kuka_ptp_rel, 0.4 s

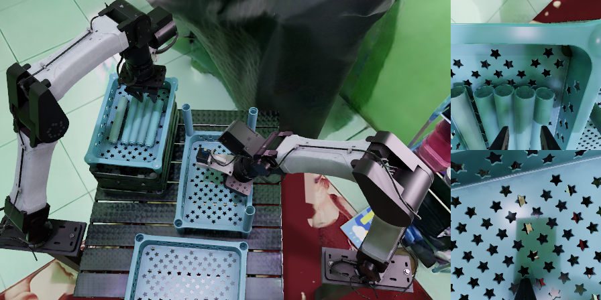R joints 60 102 61 -27 -9 -19, 174 -48 48, 6 41 -91, 99 -17 -2, 0. L joints -34 124 125 -93 1 -34, 331 170 161, -5 1 -100, 0 -100 -1, 31. Camera -223 -80 950, 48 4 -88, 10 -99 1

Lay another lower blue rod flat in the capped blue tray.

L: PTP_REL {A1 -2.48, A2 -18.70, A3 -19.84, A4 24.74, A5 0.56, A6 16.89}
L: GRIP(37.6)
